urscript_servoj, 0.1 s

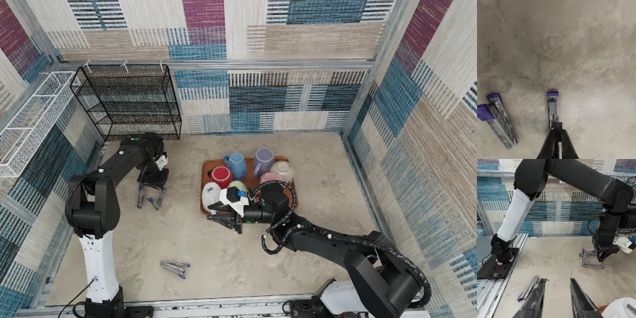R joints 37 78 34 37 -48 -5, 223 16 229, 9 99 -7, 100 -9 0, 27. L joints -8 125 103 -65 2 1, 430 238 57, 5 -4 -100, -15 -99 3, 8. Camera -123 -58 883, 64 -1 -77, -3 -100 -2
servoj([0.6375, 1.3605, 0.5970, 0.6535, -0.8360, -0.0955]) # right
rq_move(179) # right
servoj([-0.1413, 2.1756, 1.7989, -1.1325, 0.0269, 0.0097]) # left
rq_move(234) # left

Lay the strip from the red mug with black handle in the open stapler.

servoj([0.6385, 1.3617, 0.5953, 0.6570, -0.8339, -0.0902]) # right
servoj([-0.1313, 2.2053, 1.7900, -1.1852, 0.0126, 0.0019]) # left
rq_move(242) # left
